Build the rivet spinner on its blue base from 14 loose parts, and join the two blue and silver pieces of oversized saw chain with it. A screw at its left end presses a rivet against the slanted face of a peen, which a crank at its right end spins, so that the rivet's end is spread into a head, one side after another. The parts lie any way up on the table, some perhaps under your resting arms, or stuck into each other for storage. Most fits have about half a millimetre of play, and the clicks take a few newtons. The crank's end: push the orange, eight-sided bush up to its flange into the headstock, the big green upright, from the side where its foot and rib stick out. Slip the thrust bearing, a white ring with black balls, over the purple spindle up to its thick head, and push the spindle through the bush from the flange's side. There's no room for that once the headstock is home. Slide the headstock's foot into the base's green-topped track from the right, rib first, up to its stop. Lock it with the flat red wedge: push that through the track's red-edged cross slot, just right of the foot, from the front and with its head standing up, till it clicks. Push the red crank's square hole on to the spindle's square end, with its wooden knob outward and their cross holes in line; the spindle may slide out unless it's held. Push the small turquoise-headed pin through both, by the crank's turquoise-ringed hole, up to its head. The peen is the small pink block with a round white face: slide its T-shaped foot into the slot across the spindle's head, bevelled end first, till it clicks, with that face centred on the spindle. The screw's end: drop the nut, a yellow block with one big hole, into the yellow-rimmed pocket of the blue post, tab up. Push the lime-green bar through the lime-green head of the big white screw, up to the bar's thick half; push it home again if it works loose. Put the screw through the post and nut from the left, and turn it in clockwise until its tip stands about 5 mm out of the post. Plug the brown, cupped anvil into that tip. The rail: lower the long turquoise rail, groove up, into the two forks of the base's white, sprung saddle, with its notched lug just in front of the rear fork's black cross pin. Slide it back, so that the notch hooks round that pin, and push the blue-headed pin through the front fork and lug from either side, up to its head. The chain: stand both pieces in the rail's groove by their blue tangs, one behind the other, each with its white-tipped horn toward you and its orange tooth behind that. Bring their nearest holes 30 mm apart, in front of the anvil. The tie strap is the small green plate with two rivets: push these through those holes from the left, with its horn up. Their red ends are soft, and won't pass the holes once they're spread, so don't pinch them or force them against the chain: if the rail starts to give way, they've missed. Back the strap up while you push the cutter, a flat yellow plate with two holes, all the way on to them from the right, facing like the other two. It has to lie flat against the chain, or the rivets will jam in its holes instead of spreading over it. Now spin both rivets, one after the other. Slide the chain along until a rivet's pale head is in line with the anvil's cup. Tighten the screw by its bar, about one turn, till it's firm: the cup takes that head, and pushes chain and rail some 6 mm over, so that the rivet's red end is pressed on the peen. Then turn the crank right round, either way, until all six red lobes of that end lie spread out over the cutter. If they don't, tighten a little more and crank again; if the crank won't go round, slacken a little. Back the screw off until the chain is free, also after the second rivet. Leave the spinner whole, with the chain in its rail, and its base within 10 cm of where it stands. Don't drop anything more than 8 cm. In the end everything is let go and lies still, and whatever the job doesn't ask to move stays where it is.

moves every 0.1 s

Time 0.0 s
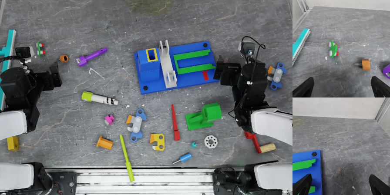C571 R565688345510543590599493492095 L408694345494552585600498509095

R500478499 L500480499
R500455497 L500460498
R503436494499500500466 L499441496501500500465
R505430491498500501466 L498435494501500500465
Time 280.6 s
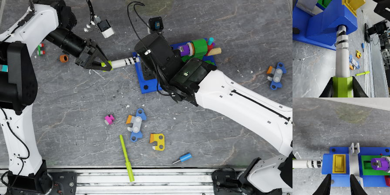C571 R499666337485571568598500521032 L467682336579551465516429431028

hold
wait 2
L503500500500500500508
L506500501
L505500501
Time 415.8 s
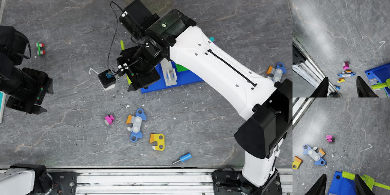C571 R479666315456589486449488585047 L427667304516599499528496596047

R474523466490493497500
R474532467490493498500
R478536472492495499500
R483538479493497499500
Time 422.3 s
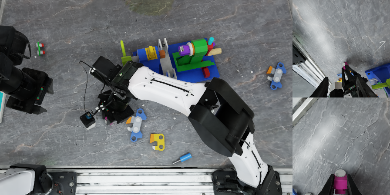C571 R463700297462587470439501579021 L427667304516599499528496596047

R513451513501503501490
R523440522501506502490
R534434529501508503490
R539427537502509505490
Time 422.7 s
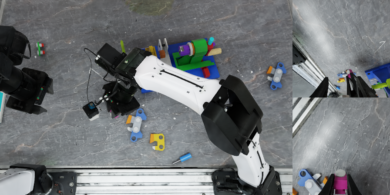C571 R469690303463588471444503583021 L427667304516599499528496596047

R527440527503506505490
R527443522502504505490
R529445520501504504490
R536440526501505504490
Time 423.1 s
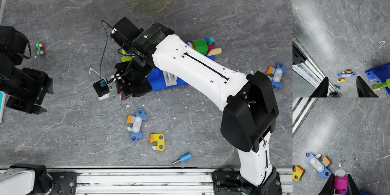C571 R477678312460588475450502587021 L427667304516599499528496596047

R543435532502507505490
R544443531502508505490
R541454524501506504490
R537463518500505504490
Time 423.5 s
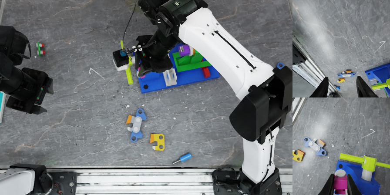C571 R490667326457588482461500592021 L427667304516599499528496596047

R534472518501505504490
R534480520501505505490
R534485522501505505490
R534488525501506505490
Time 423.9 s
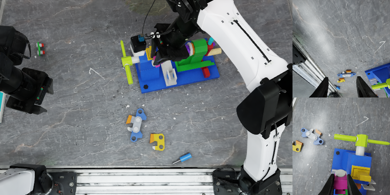C571 R501665333456589485468499595021 L427667304516599499528496596047

R532490526501506506490
R529493526501505506490
R518494517501503505490
R515497515500502505490
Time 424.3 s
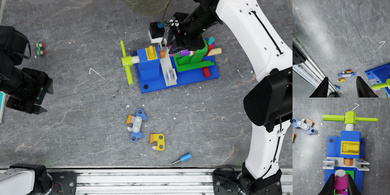C571 R512666341455589490475498597021 L427667304516599499528496596047

R513497513500502505490
R513498514501502506490
R513497514501503506490
R512496513501503506490
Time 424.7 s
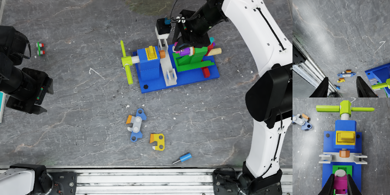C571 R516667345454589492478498598021 L427667304516599499528496596047

R506496509500501506490
R501499505500500505490
R498499503500499505490
R498498503501499506490
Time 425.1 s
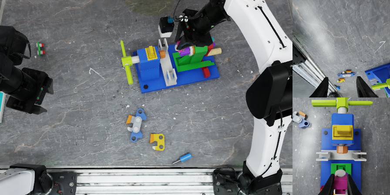C571 R518669347454589492479498598022 L427667304516599499528496596047

R498501502501499506490
R499503502500500505490
R499501502500500505490
R499497503501500505490
